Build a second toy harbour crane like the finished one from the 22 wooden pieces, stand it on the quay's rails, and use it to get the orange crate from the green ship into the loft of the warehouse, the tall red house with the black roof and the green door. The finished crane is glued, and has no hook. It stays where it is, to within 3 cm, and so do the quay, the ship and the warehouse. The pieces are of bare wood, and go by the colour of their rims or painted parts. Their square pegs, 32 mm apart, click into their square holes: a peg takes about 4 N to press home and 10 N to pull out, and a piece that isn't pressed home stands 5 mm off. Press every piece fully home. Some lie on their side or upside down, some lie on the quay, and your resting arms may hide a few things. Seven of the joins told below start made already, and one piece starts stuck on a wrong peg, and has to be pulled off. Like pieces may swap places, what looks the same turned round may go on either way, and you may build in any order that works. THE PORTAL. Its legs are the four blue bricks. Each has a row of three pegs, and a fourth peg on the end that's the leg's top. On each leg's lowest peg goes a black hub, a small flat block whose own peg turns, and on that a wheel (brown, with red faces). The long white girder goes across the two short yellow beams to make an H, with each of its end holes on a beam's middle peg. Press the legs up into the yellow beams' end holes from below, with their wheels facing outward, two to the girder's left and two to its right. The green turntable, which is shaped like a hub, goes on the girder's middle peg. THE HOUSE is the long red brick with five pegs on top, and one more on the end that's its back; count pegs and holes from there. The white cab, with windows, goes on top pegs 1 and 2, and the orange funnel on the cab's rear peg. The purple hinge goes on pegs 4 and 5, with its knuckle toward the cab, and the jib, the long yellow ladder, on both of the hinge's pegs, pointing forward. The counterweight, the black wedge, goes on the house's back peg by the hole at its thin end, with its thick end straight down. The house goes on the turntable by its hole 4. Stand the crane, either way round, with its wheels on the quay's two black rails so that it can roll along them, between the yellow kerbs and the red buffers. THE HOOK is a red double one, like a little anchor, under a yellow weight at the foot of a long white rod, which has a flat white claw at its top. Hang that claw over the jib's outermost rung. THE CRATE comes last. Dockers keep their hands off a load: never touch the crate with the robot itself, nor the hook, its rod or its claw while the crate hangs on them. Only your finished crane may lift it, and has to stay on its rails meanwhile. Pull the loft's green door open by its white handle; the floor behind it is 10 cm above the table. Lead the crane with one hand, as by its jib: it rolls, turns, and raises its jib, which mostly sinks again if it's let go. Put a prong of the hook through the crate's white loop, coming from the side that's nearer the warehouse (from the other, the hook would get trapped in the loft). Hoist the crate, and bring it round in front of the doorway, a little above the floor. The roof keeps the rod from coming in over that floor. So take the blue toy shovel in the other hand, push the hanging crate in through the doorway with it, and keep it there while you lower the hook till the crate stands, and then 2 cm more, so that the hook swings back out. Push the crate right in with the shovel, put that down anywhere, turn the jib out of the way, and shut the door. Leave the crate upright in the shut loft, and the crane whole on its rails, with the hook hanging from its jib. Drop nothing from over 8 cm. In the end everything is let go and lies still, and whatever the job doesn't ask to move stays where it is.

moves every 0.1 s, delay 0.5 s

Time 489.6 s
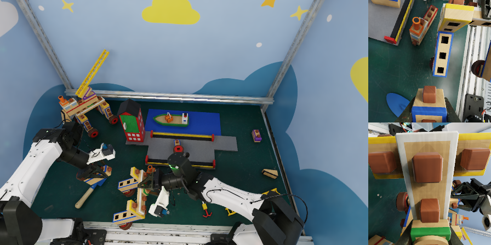C551 R467684316408538492462408509031 L434684330560580495516482403031

L521501503506504493490
L517497504505501493490
L515494505504500493490
L515493504504499493490
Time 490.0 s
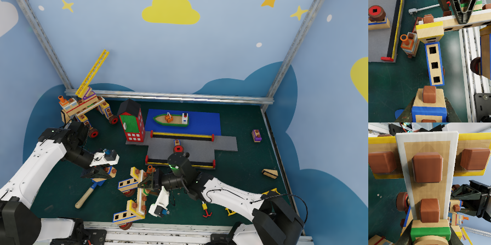C551 R467684316408538492462408509031 L440683329563577491495492400031

L516494503504500493490
L516495501503500494490
L516493502503500494490
L514491502504499494490
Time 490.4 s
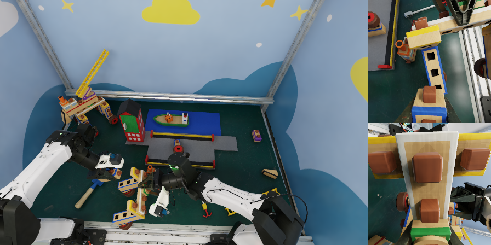C551 R467684316408538492462408509031 L443687329563577490490495401031

L511490502504499494490
L509489502504499494490
L509489502503500494490
L509489502503500494490
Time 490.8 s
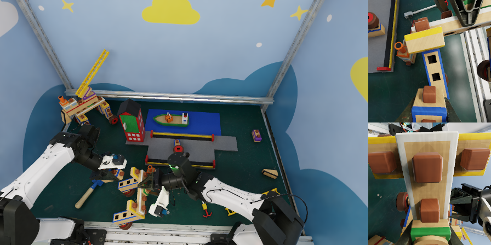C551 R467684316408538492462408509031 L446689329563577490489495401031

L508489501503501494490
L508489501503501494490
L508489501503501494490
L508489501503501494490
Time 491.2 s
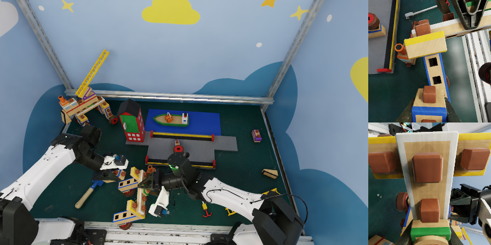C551 R467684316408538492462408509031 L447689329564577491490496401031

L508489501503501494490
L508490501503501494490
L506492501503500496490
L504494501502500497490
L503496501
L502498501
L502498501
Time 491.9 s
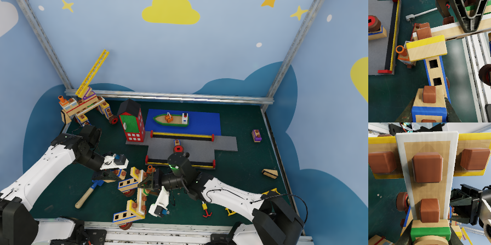C551 R467684316408538492462408509031 L447688329565575491490496401031

L502498501
L501498501
L501498501
L501498501
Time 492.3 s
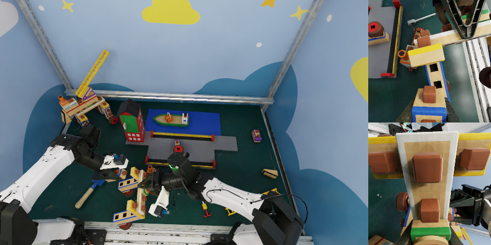C551 R467684316408538492462408509031 L448687329567574492490498401031

L501498501
L501498501
L501498501
L501499501
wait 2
L505502500
R500500500 L509504499500499498490
R500500501 L511506497
L508506497
L508502499
L507499501
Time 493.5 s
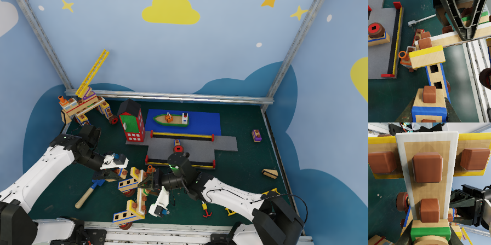C551 R467684316408538492462408509031 L449687329568573492490498401031

L506499501
L505498501
L505497501
L504497501
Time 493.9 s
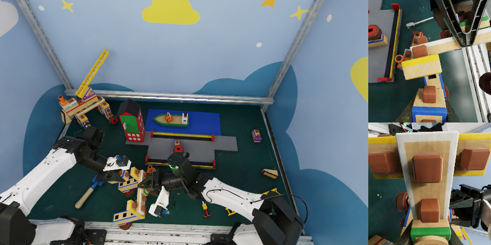C551 R467684316408538492462408509031 L451688328569572492490498401031

L503497502
L501497503
L501497503
L500497503
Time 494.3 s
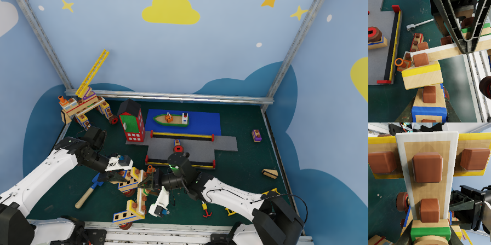C551 R467684316408538492462408509031 L453687327569572491490497401031

L500497503
L500497503
L500497503
L500497503
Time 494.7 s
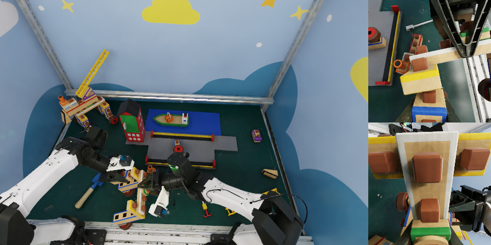C551 R467684316408538492462408509031 L454687327569572491491496401031

L500497502
L500497502
L500498502
L500499502
L500499502
L500500502
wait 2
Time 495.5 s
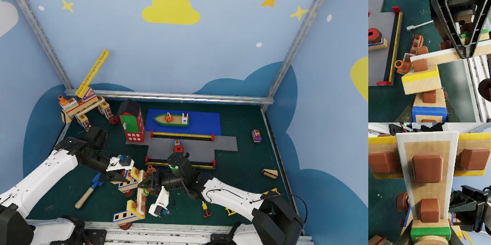C551 R467684316408538492462408509031 L454687327569572492491497400031

hold
R499500500 L498502502
R499500501 L495504503501500500490
L495504503
L496504502
L497504501
R500498500 L499502501
R500498500 L500501501
R500498500 L501501500
R500498500
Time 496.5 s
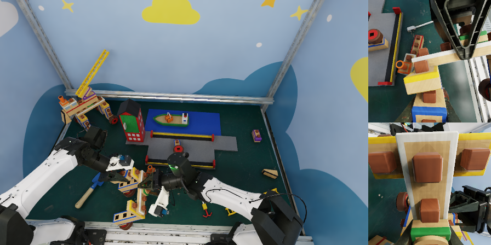C551 R467685316408538492461408509031 L454687327569572492491498400031

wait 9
L497503500
R500500501 L496505500
L494508500
L495508499
L495508498
L497506498
L499504498
L501503498
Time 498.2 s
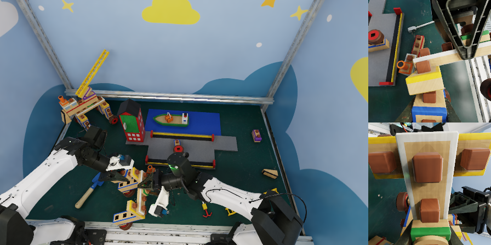C551 R466685316408538492462408509031 L454687328569572493491499400031

L501502498
L502502498
L501502498
L500502499
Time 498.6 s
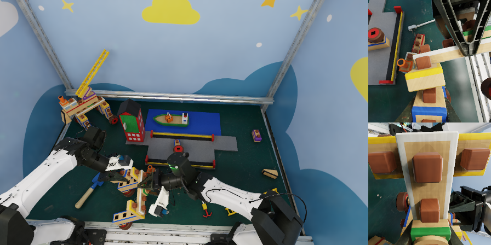C551 R466684316408537492462408509031 L453687328569572493491499400031

L500502498
L500502498
L500502498
L500502498
L500502498
L500502498
L500502498
L500502498
L500502498
L500502498
L500502499
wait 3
R500501500 L504497500
R500500501500500501490 L508493500501500500490
L509492500
L507491503
L503491506502498500490
R500502498 L502491507503498500490
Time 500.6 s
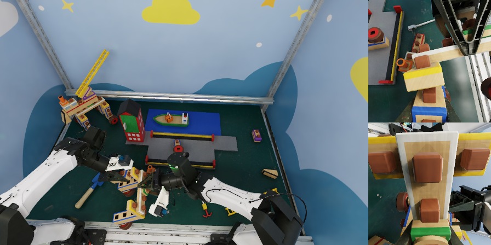C551 R466684316408537492462408509031 L453688328569572493491499400031

R500503498 L502491507504499500490
R500503498 L501491507504499500490
R499501497500499500490 L501492509504499500490
R499500497 L502494510504499500490
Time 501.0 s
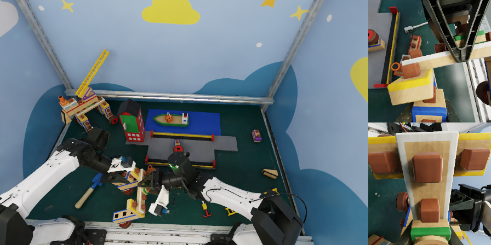C551 R466684317407536493463407508031 L456688326569572490490496401031

R499498496500498500490 L502495512505499500490
R499497497500498501490 L502496513505499500490
R498496496501497501490 L502498514505498500490
R498495496501497502490 L501499515504498500490
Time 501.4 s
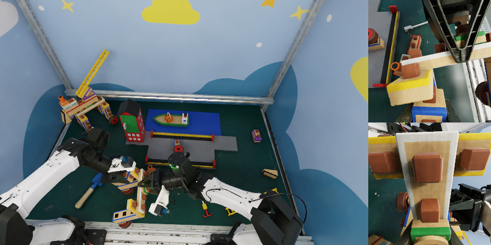C551 R466684317407536493463407508031 L456688326569572490490496401031

R498494495501497502490 L501499514504498500490
R498493495501497502490 L500499513504499500490
R498493495501497502490 L500498512504499500490
R498493495501497502490 L500497511504499500490
R498493496501497502490 L503495510504499500490
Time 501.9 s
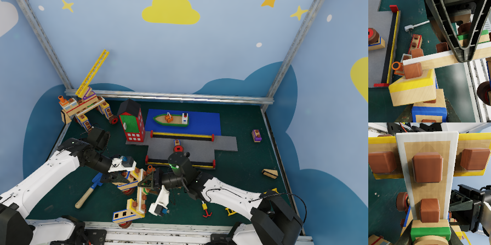C551 R466684317407536493463407508031 L456688327568572491490496401031

R498494496501497502490 L505494510504499500490
R499496497501498501490 L504492510504499499490
R499498498500499500490 L504491508504499499490
R500500499 L503491508504500498490
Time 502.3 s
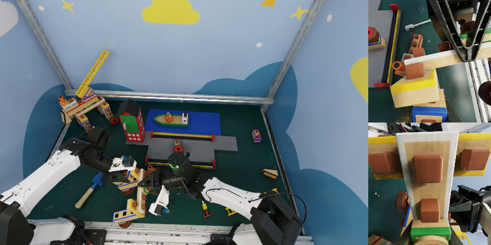C551 R466684317407536493463407508031 L456689327568573491490496401031

R500502500499500499490 L502491507504500498490
L502491507504500498490
L502491507504500498490
L502491507504500498490
L502491507504500498490
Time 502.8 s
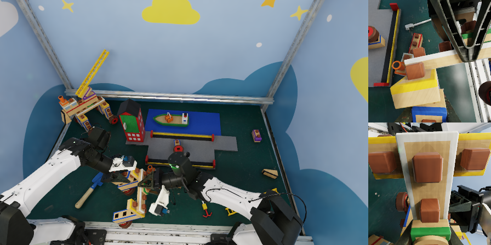C551 R466684317407536492463407508031 L456689327568573491491496401031

L502491507504500498490
L503491507504500498490
L503491507504500498490
L503492506503500498490
L502492506503500498490
L503492506503500498490
L503492506503500498490
L503493506503500497490
L503493506503500497490
L503493506503500497490
L503493505503500497490
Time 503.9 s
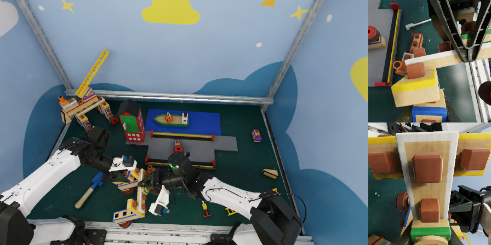C551 R466684317407536493463407508031 L456689327567573491491496400031

L503493505503500497490
L504493505503500497490
L504493505503501497490
L504493505503500497490
L504492505503500497490
L504492505503500497490
L504492505503500497490
L504492505503500497490
L504492505503500497490
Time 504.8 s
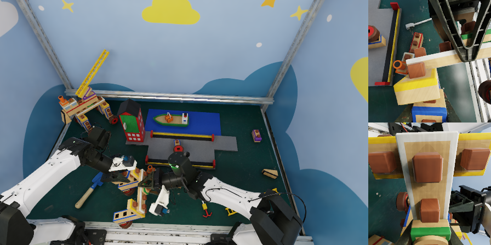C551 R467685317407537492463408508031 L455689328567574491491496400031

L503493505503500497490
L503493505503500497490
L503494504503500497490
L504494504503501497490
R500500500 L501500504503501497490
R500500500 L498506504503500497490
R500500501 L497508504503501497490
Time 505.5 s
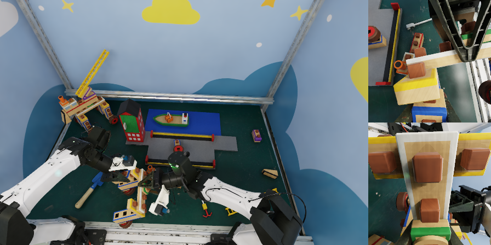C551 R467684318407537492463408508031 L455688328567574492491497400031

L498508502502501498490
L499508498
R500497501 L497504496
R500497501 L496502497
R500497501 L494499497
R499496501 L494497496
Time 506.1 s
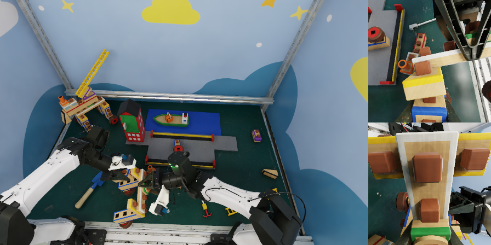C551 R467685318408537492462408509031 L455688330568573494492499400031

R499495501 L494498495
R499495501 L497499493
R499496501 L500500493
R500496501 L501501493
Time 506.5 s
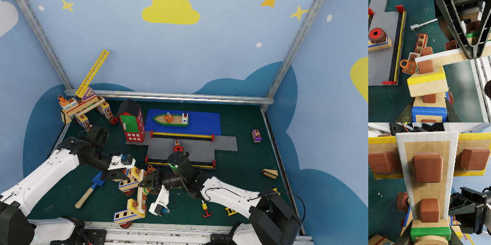C551 R467686318408538492462408510031 L455688330569572495491501400031

R500496501 L501500494
R500496501 L501501495
R500496501 L501501495
R500496501 L501501495
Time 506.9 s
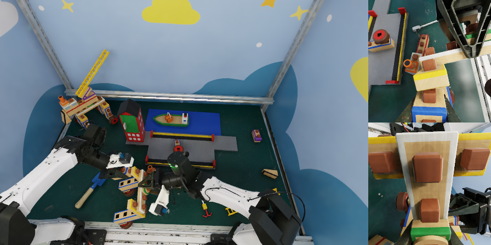C551 R467686317408538492462408510031 L454686331569572496491502400031

R500496501 L501501495
R500496501 L501501495
R499496501 L501501495
R499496501 L501501495
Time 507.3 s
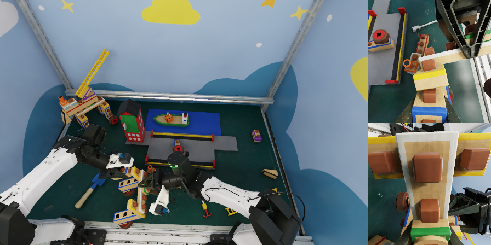C551 R467686317408538492462408510031 L454686331569572495491502400031

R500496501 L501501495
R500496501 L501501495
R500496501 L501501496
R499496501 L500501497
R500496501
R499496502
R499496502
R499496502
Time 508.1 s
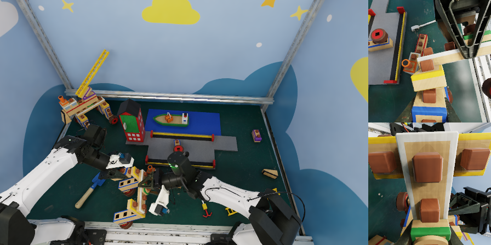C551 R467686317408538492462408510031 L454686330569572494491500400031

R499496501
R499496501
R499496502
R499496502
R500498501 L496504501
R500499501501500501490 L494507503498500499490
R500500501 L494509502
L495509502
L495510502
L496511499
L497512496
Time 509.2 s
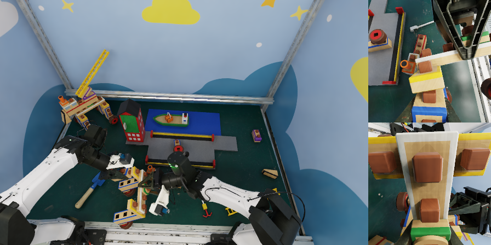C551 R467685317408538491462408510031 L454686329569572494491500400031

L498511496
L500509497
L500506499
R500501502 L500505499
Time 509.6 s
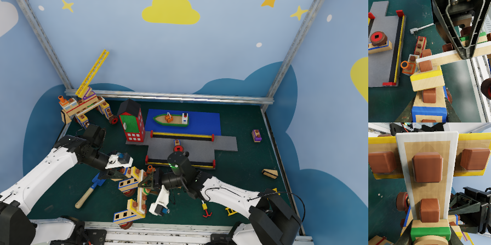C551 R467685317408538491462408510031 L454686330571570493490500400031

R500502501 L499506498499499502490
R501503501 L498506499
R501502501 L498506499499499502490
R501502501 L498506498499499503490
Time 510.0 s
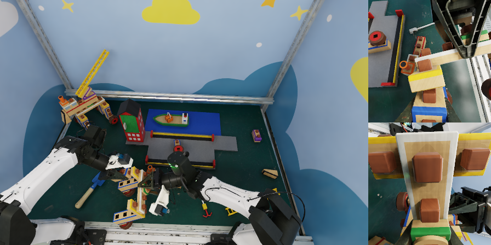C551 R466685317408537491462408509031 L454687329571570492490499401031

R501503500 L497507498498499503490
R501503500 L497507498498499503490
R501503501 L497507498499499503490
R501503501 L497507498499499503490
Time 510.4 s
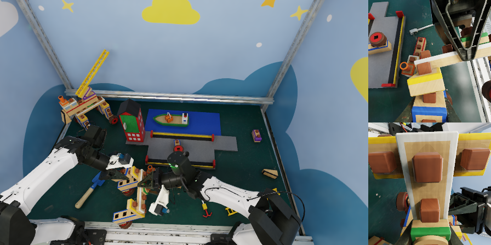C551 R466685317407536491463408509031 L455686329571570493490500401031

R501503500 L497507498499499503490
R501503500 L497507498499499503490
R501503500 L497507498499499503490
R501503500 L497507499499499503490
R501503500 L497507499499499503490
R501503500 L497507499499499503490
R501503500 L497507499499499503490
R500502501 L501503499499499504490
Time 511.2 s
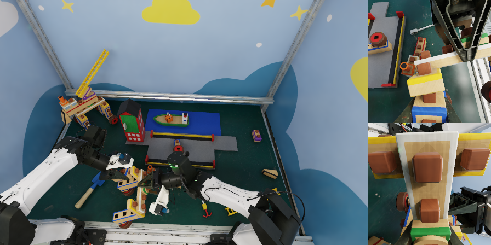C551 R466685317407536491463407508031 L455686329572570493490500400031

R500500501500500501490 L504498500500499505490
L504498501500499505490
L503496502501499503490
R499498501 L503494503
R499498501 L503494503
R498497501501499501490 L502495504
R498496500 L502496505
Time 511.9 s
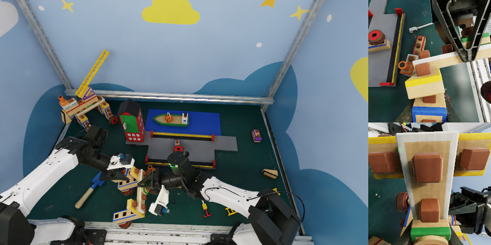C551 R466685317407536491463407508031 L455687329569572493491498400031

R498494500501498502490 L502498506
R497493499502498503490 L502499508
R497492498502498503490 L502500509503500501490
R497491498502497504490 L502502510503500501490
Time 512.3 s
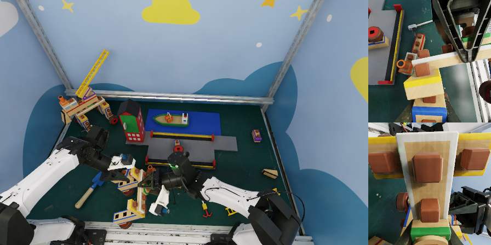C551 R466685317407536491463408509031 L455687328568573493493497400031

R496490498502497504490 L501502511503500501490
R496489497503497504490 L501503511503500501490
R496489497503496504490 L501503511503500501490
R496489497503496504490 L501503510503500501490
R496490497502497504490 L503501510503500501490
R497490497502497504490 L505499510503500501490
R497492498502498503490 L505498509
R498494499501498502490 L505497507503500500490
R498496500501499501490 L504497506
R498498500500500501490 L503497505502501499490
R498497500 L503497505502501499490
R498497500 L503497505502501499490
R498497500 L503497505502501499490
R498498500 L503497505502501499490
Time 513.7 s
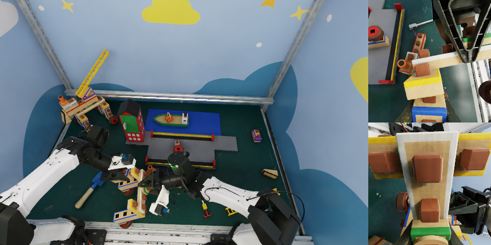C551 R466685318407536491463408508031 L455687329568573493493497400031

R498498500 L503497505502501499490
R498497500 L503497505502501499490
R498497500 L503497505
R498498499 L503498504
R498498499 L502498503
R498498498 L502498503
R498498498 L502498503
R498498498 L502498502
R498498497 L502498502
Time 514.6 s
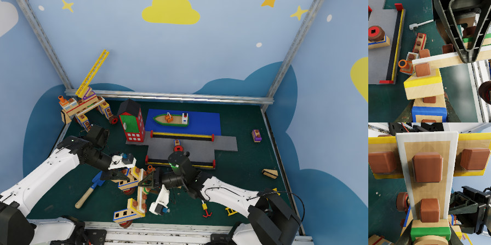C551 R466685318407536492463407508031 L455687329567573493493497400031

R498498497 L502498502
R498498497 L502498502
R498498497 L502498502
R498498497 L502498502
R498498498 L502498502
R498499498 L502499502
R498499498 L502499501
R499499497 L502499501
R499498498 L502500504502501499490
R499498498 L502501507502502499490
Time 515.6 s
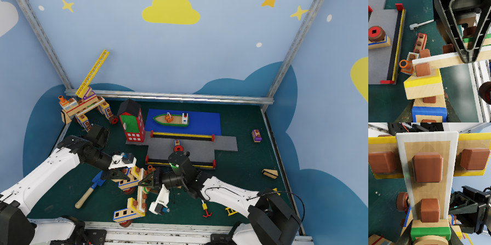C551 R467685318407536493463407509031 L455687330567574493493497400031

R499498498501498501490 L501502509503502499490
R499498497501497502490 L501502508
R499497495501496502490 L501501506
R499496495501496502490 L501500505
R499496495501496502490 L501500505
R499496495501496502490 L501500505
R499496495501496502490 L501500505
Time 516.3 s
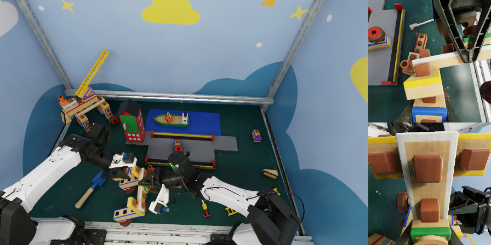C551 R467686319407537494463408510031 L455688331567574493491498400031

R499496495501496502490 L501500505
R499496495501496502490 L500500505
R498496494501496502490 L500500504
R498497494501496502490 L500500503
R499496494500497502490 L499501502
R499496494500497502490 L499501502
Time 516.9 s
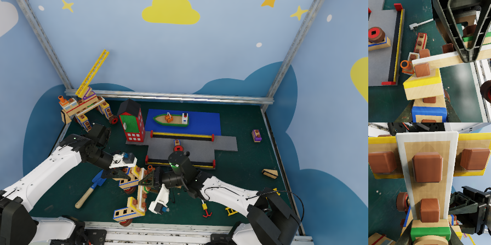C551 R467686319407537494463408510031 L455688331567574493490499400031

R499496494500497502490
R499496494500497502490
R499496494500497502490
R499497495500497502490
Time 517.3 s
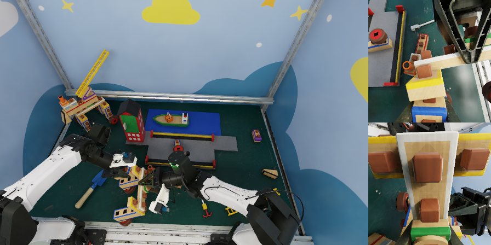C551 R466686319407536494463407509031 L456688332568573493490500400031

R498495494501497502490 L504499501
R498493493501496503490 L508497501500500499490
R498495494501496502490 L507496502499498501490
R498497494500497502490 L507494501497495504490
R498497493500496501490 L508493501496493507490
R498497492500496501490 L508492500496492509490
R498497493500496501490 L508491500496491509490
R498498493500497501490 L509491500496491509490
R498499493499497500490 L510491500496491508490
R499500494 L510492500496491508490
R498500493499497500490 L512490502499494503490
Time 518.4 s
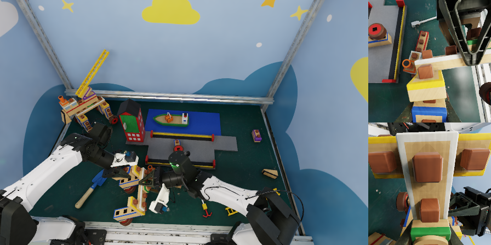C551 R467686320407536494463407509031 L456688332565576494494497400031

R498501492498496500490 L513489503501497499490
R498503488497495499490 L517486506504500494490
R498505485496494498490 L522482508506502490490
R498507482495493498490 L527476510508503485490
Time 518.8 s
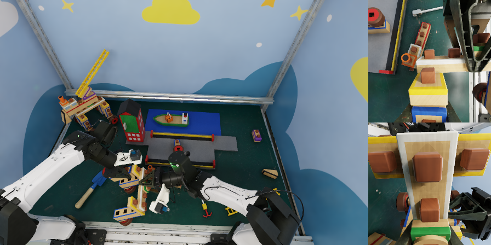C551 R467686320407536494463407509031 L456687331554584495505491401031

R498509479494492497490 L532471511510504479490
R498509479494492497490 L532471512511506481490
R498509479494492497490 L532472512512508483490
R498509479494492497490 L533472513511507485490
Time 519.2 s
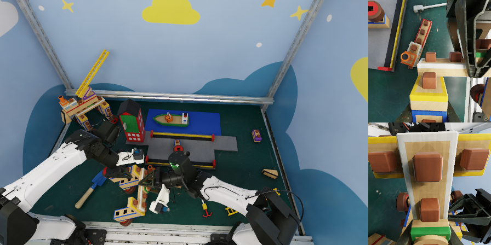C551 R467686319407536493463407509031 L457686331551586495508489401031

R498509479494492497490 L534472513510506488490
R498506484496494498490 L526478510507503492490
R498503488497495499490 L520482508505500494490
R498501491498496500490 L515486506503497495490
R498501491498497500490 L514487506503496495490
R498500494499498500490 L511490505502496497490
R498499495 L508492504502497498490
R499498497500499500490 L505493503502497499490
R499497498 L503495502502497500490
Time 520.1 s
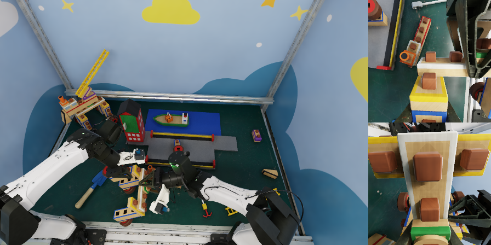C551 R467686319407537493463408509031 L457686331548587493508488401031

R499496499501500501490 L501497501501497501490
R499496499 L500497501501497502490
R499496499 L499499501502498497490
R499496499 L498500501503498492490
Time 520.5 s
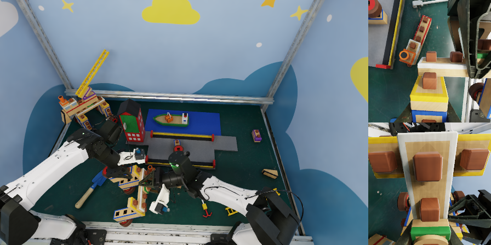C551 R467686319407536493463408510031 L457686330548588493510487401031

R499496499 L498499500503499495490
R499496499 L499498499502500499490
R499496500 L499498500
R499496501 L499498501
R499496501 L498498502
R499497501 L498498502
R499497501 L498498502
R499496501 L498498502
